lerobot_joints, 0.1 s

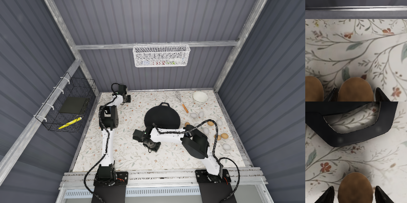R joints 67 124 92 -60 10 97, 185 47 26, 14 -11 -98, -50 -86 2, 54. L joints -2 148 121 -28 -1 -2, 630 282 20, 59 -1 -81, -1 -100 0, 50. Camera -132 45 890, 64 0 -77, -2 -100 -2
{"right_j1.pos": 66.7, "right_j2.pos": 124.4, "right_j3.pos": 91.7, "right_j4.pos": -60.2, "right_j5.pos": 9.8, "right_j6.pos": 96.8, "right_grip.pos": 58, "left_j1.pos": -2.2, "left_j2.pos": 147.8, "left_j3.pos": 121.2, "left_j4.pos": -27.7, "left_j5.pos": -0.9, "left_j6.pos": -1.5, "left_grip.pos": 54}

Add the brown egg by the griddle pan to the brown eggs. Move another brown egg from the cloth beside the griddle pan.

{"right_j1.pos": 66.9, "right_j2.pos": 123.4, "right_j3.pos": 93.2, "right_j4.pos": -62.7, "right_j5.pos": 9.7, "right_j6.pos": 97.1, "right_grip.pos": 58, "left_j1.pos": -2.3, "left_j2.pos": 142.7, "left_j3.pos": 115.9, "left_j4.pos": -27.2, "left_j5.pos": -1.2, "left_j6.pos": -1.1, "left_grip.pos": 52}
